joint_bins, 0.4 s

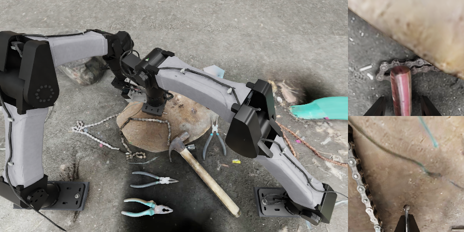R joints 55 151 141 -75 -1 -23, 294 62 275, 2 8 -100, 98 -21 0, 4. L joints -20 141 109 -58 10 90, 424 187 213, -7 -16 -98, -94 34 2, 45. Camera 37 -12 808, 40 1 -92, 3 -100 0

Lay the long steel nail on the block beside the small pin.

128 131 132 126 128 128 53 128 128 128 128 128 128 122
